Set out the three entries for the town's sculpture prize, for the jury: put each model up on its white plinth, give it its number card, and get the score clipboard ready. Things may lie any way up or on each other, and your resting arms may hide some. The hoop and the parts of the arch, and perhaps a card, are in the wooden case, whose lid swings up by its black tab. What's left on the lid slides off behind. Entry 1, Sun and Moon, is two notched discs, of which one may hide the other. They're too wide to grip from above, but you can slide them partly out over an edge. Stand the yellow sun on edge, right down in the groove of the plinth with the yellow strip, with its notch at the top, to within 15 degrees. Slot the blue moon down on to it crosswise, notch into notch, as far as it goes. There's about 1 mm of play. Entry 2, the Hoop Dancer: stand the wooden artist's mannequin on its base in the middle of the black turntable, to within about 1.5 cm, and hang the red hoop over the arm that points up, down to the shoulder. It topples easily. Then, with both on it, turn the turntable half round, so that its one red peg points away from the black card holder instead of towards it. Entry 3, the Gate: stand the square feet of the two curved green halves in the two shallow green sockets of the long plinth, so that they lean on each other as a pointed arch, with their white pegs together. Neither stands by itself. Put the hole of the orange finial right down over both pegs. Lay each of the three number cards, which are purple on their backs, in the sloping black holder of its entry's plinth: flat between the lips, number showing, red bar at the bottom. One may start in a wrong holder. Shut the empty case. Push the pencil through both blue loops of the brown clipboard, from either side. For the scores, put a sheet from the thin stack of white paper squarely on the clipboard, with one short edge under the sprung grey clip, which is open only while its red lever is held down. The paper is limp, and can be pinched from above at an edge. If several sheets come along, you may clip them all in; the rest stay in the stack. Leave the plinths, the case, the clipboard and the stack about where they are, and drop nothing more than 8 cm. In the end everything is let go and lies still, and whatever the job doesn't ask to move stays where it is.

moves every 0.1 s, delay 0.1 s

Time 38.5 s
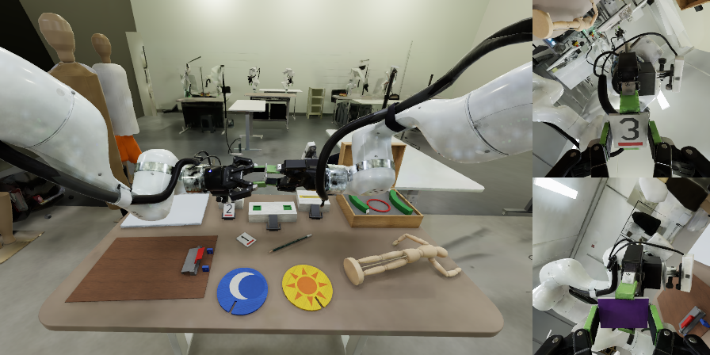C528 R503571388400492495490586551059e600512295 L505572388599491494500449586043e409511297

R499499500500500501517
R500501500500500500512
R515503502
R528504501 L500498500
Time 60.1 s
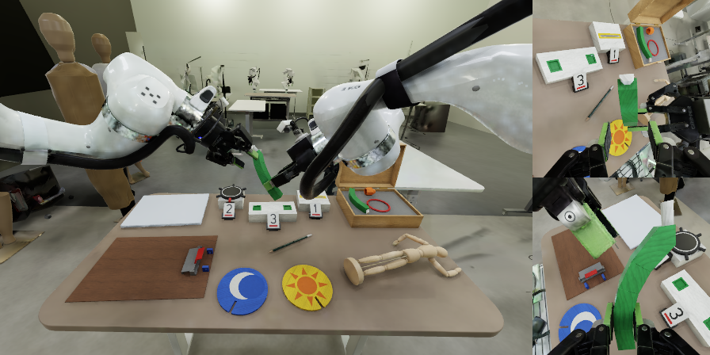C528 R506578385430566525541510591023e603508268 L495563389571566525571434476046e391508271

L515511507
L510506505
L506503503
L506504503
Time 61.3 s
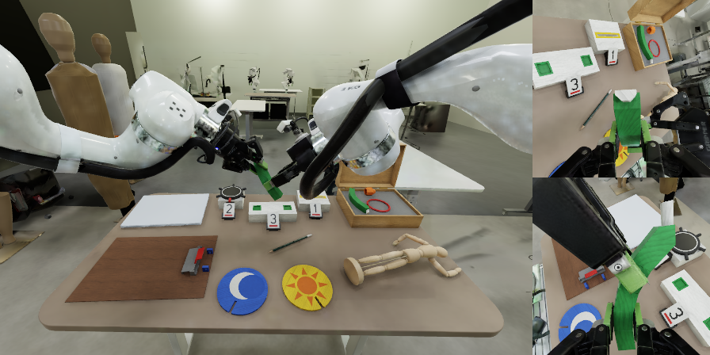C528 R506578385430566525541510591023e603508268 L501569392571566524570433476025e397508276

R500500500500500500515
R500500500500500500515
R500500500500500500509
R510491496
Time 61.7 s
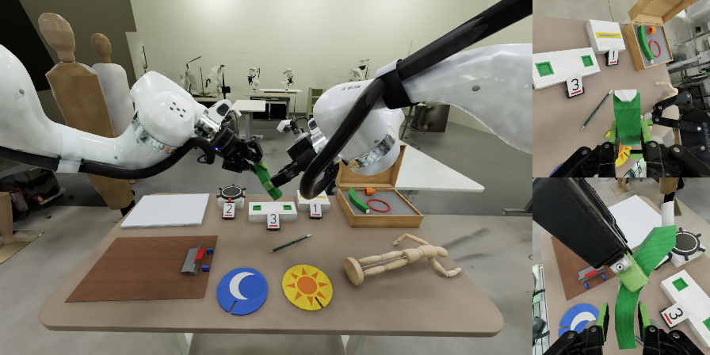C528 R506577385430566525541510591038e604508267 L501569392571566524571433476025e397508277

R520482493
R530478496499501499500
R532483502498503499500
R530504528496508497500 L491493491501502504490
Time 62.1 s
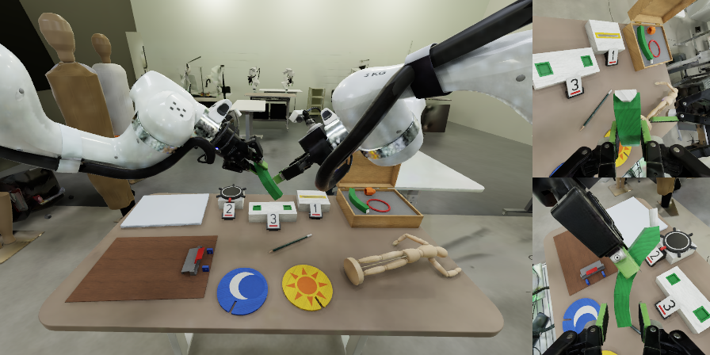C528 R514570384430567526543510590038e606508263 L501569392571566524571433476025e396508276

R528517546495512495500 L482485482502504509490
R529525557495514494500 L467473469502505515490
R529523554496515494500 L460470463503506519490
R535522547496516494500 L459469461503507521490
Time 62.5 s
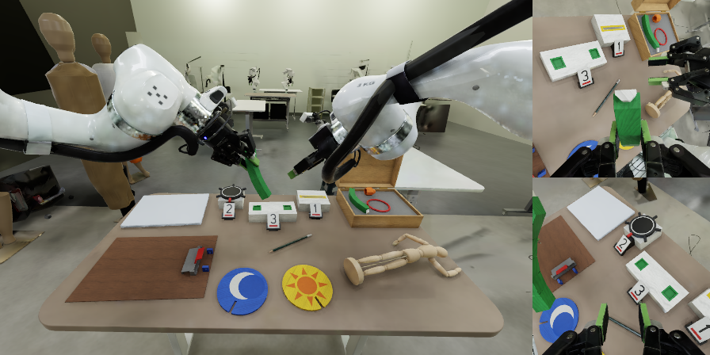C528 R527577402440573533559512580038e603508272 L493562384562575522578446468025e391508269

R537523545496516494500 L461469463502507520490
R541526543497517495500 L462470465501507519490
R544526541497518495500 L461469464501508519490
R548527533498519495500 L462468463501509519490
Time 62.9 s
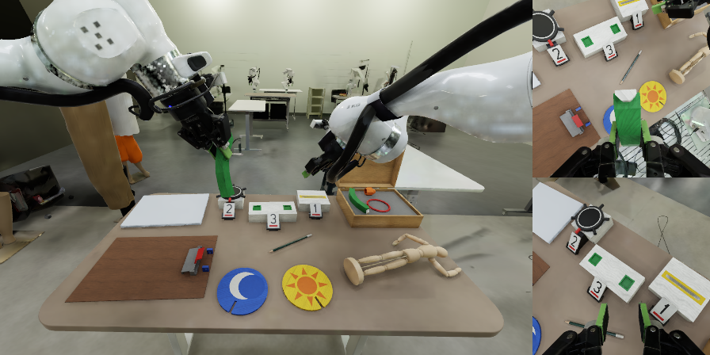C528 R547589423458580544580510559038e602509284 L474547366538591519586473456025e385511256

R550527529498520495500 L461468463500509519490
R554528522499520495500 L465472468499508517490
R555528517500520495500 L469475472499507515490
R558527510501520496500 L479481480499505511490
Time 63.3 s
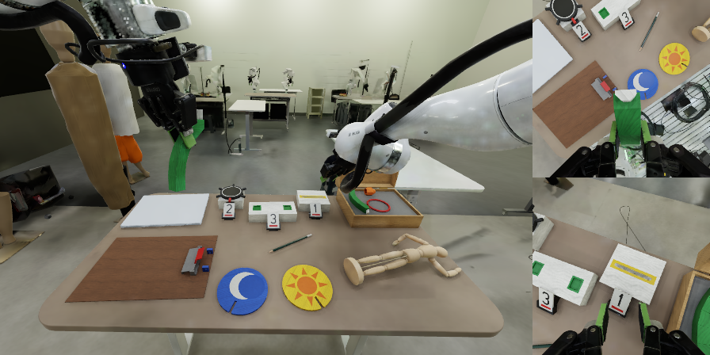C528 R566598432475582551593506536038e602511291 L461537354519597515584492446025e383512252

R559528505501519496500 L485486484499504508490
R554525499501517496500 L493494493500502504490
R548522496502515497500 L498499498
R535516495502511498500 L502501501
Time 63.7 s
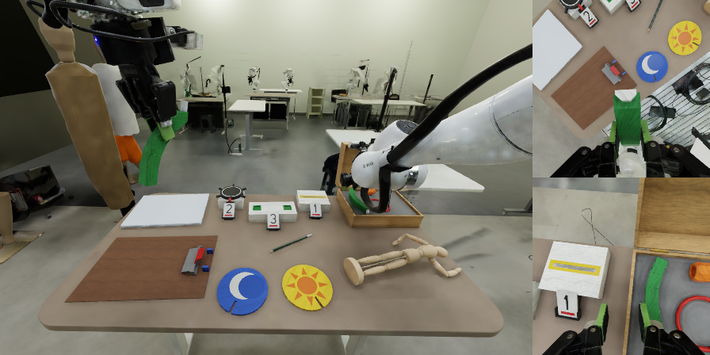C528 R589609434493582556599501510038e605511294 L455532349510599514582500443025e384512252

R527512496501508498500
R511505499500504499500
R503501500
hold
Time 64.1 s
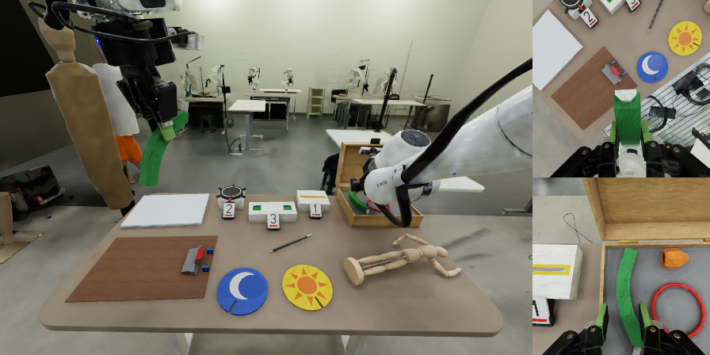C528 R598613432500582558600499500038e606512294 L456532349510598514582500443025e384512252

hold
hold
hold
R500511507
R500522515
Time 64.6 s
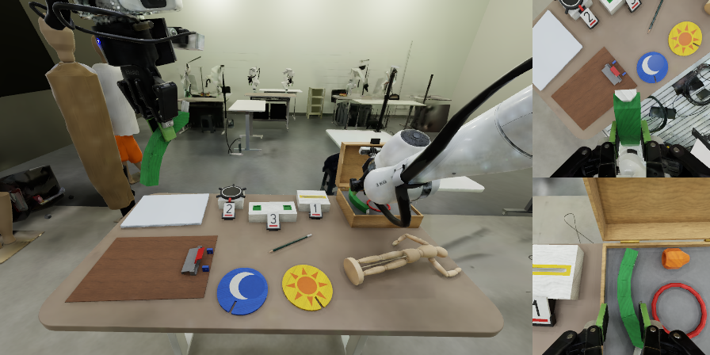C528 R598613433500582557600499500038e606512296 L456532349510598514582500443025e384512252

R500527520
R501523519
R501512511
R500508507
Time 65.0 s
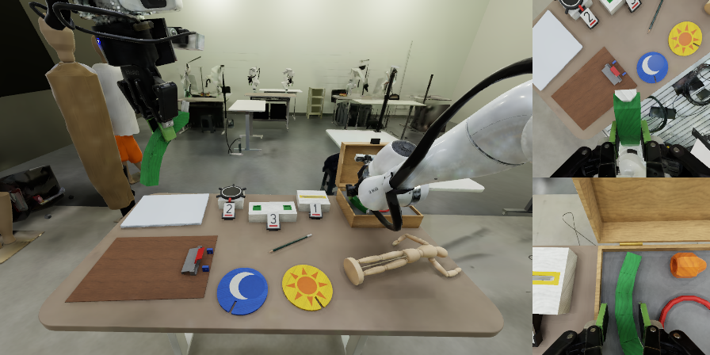C528 R598623439500582557600500501038e606516305 L456532349510598514582500443025e384512252

R500506505
R500506505
R500503503501500500462
R500501501501500500462
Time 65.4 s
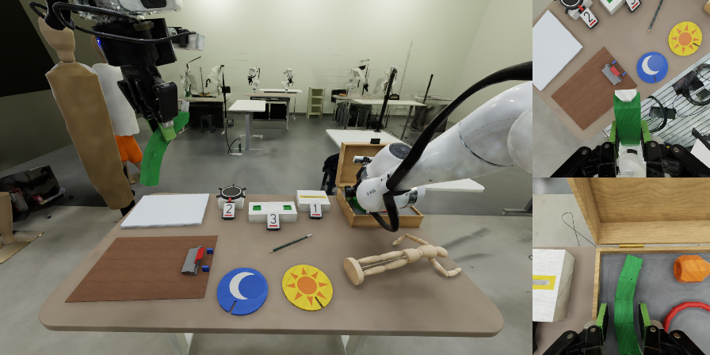C528 R598625441500582557600500501037e606517308 L456532349510598514582500443025e384512252

R500500500500500500464
R501500500500500500473
R501500500500500500476
R500500500500500500476
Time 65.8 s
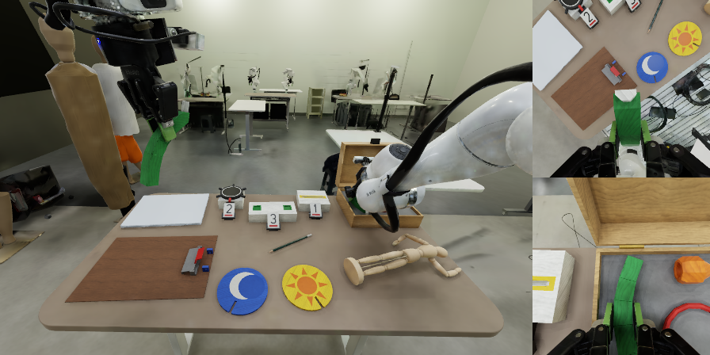C528 R598625441500582558600500501024e606517308 L456532349510598514582500443025e384512252

R499500500500500500476
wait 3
R500485500 L506511512
R500470499500499499490 L513522524500501500490
R492457497501491493490 L521536539500503499490
R484456496501483487490 L524539543500504498490
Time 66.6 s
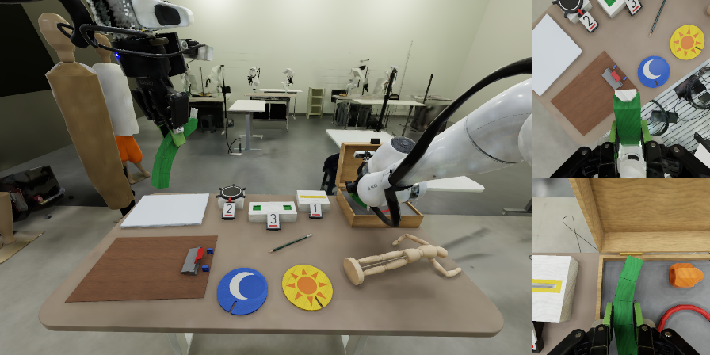C528 R598617441500581559600497504024e606515304 L459538355510598514581500442025e387511255

R476465496502478481490 L524539544500505498490
R476470496503475478490 L524539542500507498490
R475477496503474477490 L525539543500509497490
R476481496502475477490 L524539543500510497490
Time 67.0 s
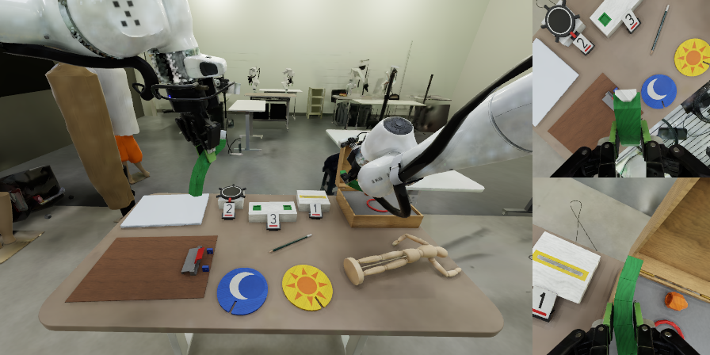C528 R587601439502578563585465540024e605512295 L471556376515598513575497434025e395508269

R475485497502476477490 L524538543500512496490
R475486497503475476490 L526537543501513496490
R476489496502475476490 L526537543501515495490
R476490496502476476490 L526538543502516495490
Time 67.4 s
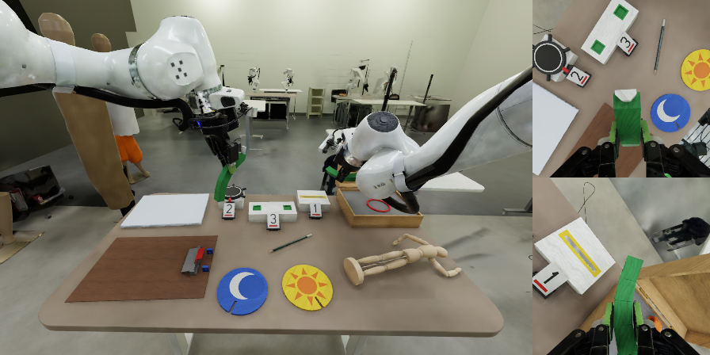C528 R576596438505574567547439564024e603511292 L480573394522597510560495420025e405509283

R474491497501477475490 L526538543502518493490
R474493497501477474490 L525537543503519493490
R475495497501477474490 L525537543503521492490
R474496497501477475490 L527537544505522492490
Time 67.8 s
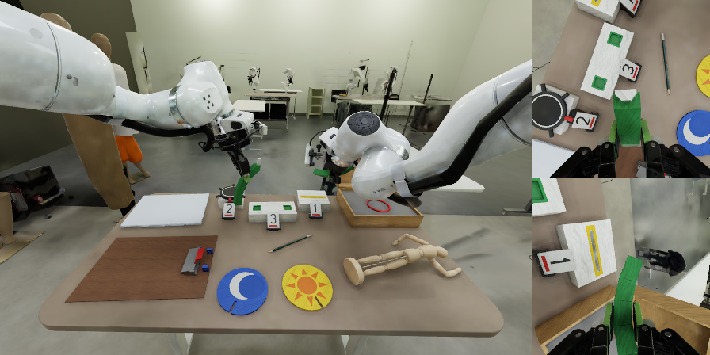C528 R566593436508571570504430571024e602511291 L489588410532594507539494408025e415513298

R475498498501478474490 L525534540505521491490
R474498498501478473490 L522529535505519492490
R474499498500479473490 L516519525504515494490
R475500498500479473490 L513514518503511495490
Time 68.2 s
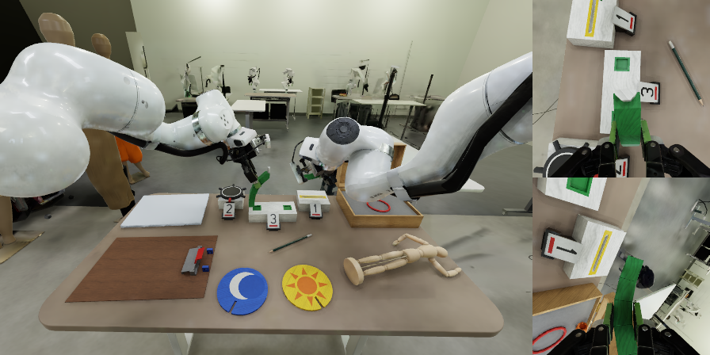C528 R554592434511566575448440560024e599511292 L498603428545589502508499400025e424522314

R474502498500479473490 L508505507501506497490
R474504498500480473490 L503500501
R474506498499480472490 L501497497
R474507498499480471490 L501498497
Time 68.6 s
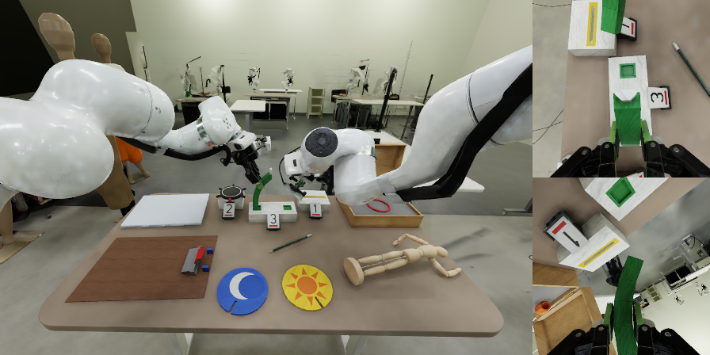C528 R545593433513562578416465542024e597512294 L500604430548588501503499400025e425525319

R474511498498481471490 L501500497
R474513498499482471490
R473520498498482472490
R475526498498483473490
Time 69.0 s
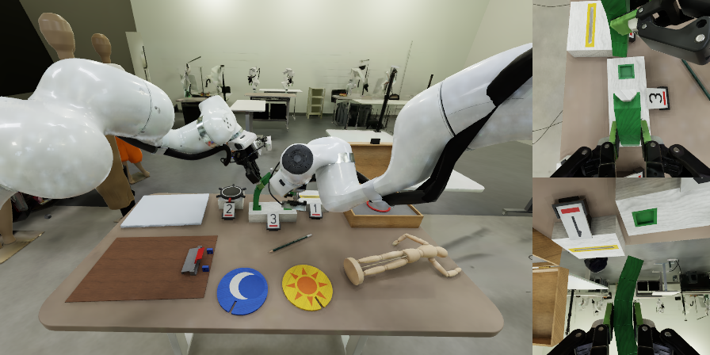C528 R534598432516557581401506515024e593514298 L500604429547588501503499400025e425525318

R482526500498487479490
R485521501500491484490
R492510500500495492490
R497503500
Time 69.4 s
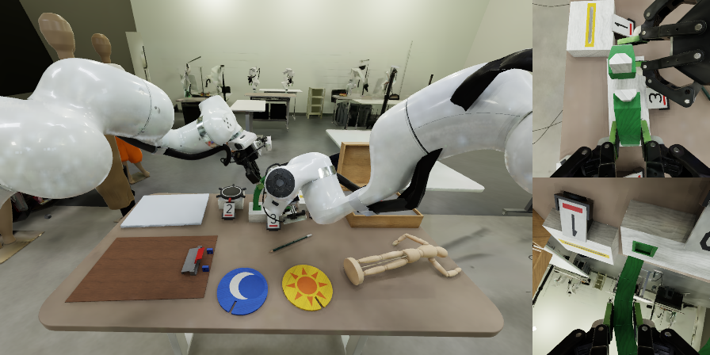C528 R527608431517554583406534497024e588518304 L500604429547588501503499400025e425525318

R500497501
R500499500
hold
hold
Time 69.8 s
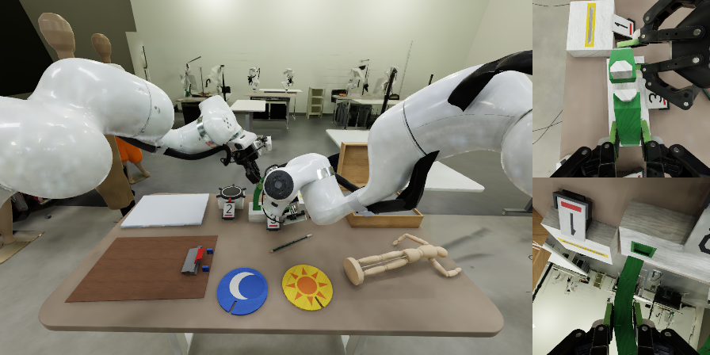C528 R527608431517553583406535497024e588518304 L500604429547588501503499400025e425525318

hold
hold
R498506499500500498490 L502505501501500500490
R495511497500500497490 L504509501502500499490
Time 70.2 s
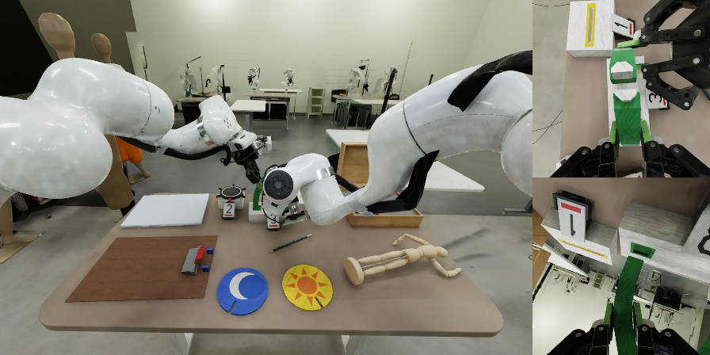C528 R527608431517554583406535497024e588518305 L500604429547588501503499400025e425525318

R495512498 L504511502
R497508501 L503509501
R501505503 L501507502
R501507501 L501507501
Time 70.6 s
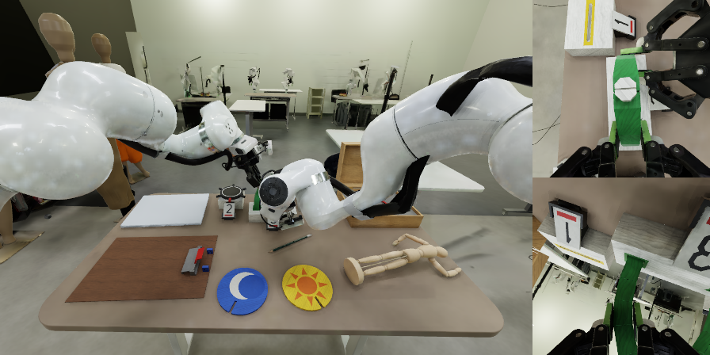C528 R525612430519553582407537497024e586519306 L501608429548588502503501400025e426525318

R500505500 L501506501
R500502500 L501503501
R500502500 L501503501
R500502500 L501503501
